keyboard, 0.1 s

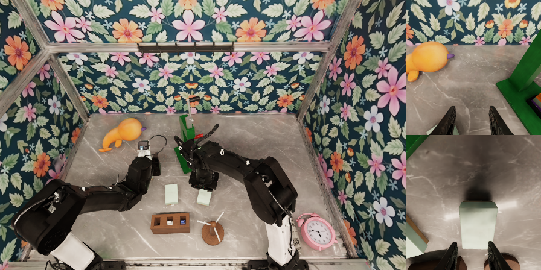R -4 818 405, -2 100 2, 97 3 -23, 35. L -216 754 519, 0 33 94, 100 1 -1, 40. Camera 885, -1 77 64, 100 1 0

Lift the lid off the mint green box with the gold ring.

L> f1
